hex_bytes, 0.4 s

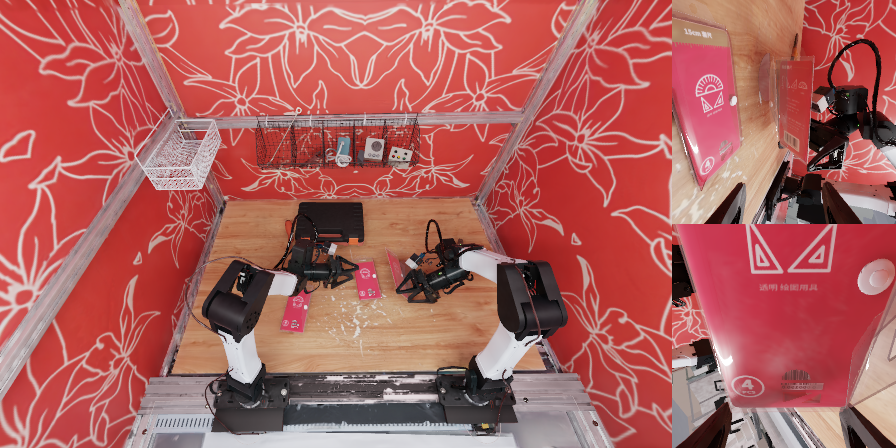R 208 810 381, -80 58 -16, 58 81 1, 80. L 40 790 450, 94 30 15, 29 -95 6, 55. Camera 897, -1 77 64, 100 2 0

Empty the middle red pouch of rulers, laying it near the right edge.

8727277DD7FD8768A52BD8098027F98008008006A5
